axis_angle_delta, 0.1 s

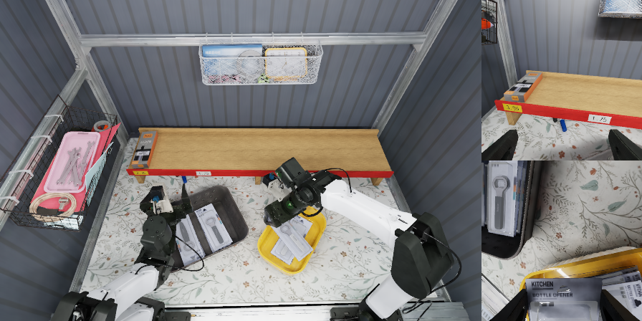R 278 -58 129, 11 37 -92, 56 -79 -25, 67. L 341 273 199, 100 9 -2, 9 -100 4, 93. Camera -107 54 902, 62 -1 -78, -2 -100 -1

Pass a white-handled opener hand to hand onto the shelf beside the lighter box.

right position: 2.5 1.0 1.2; rotation: 0.16 -0.33 -0.93 9.1; gripper: 5.4
left position: -2.8 -1.7 -2.1; rotation: 0.54 0.84 -0.08 10.8
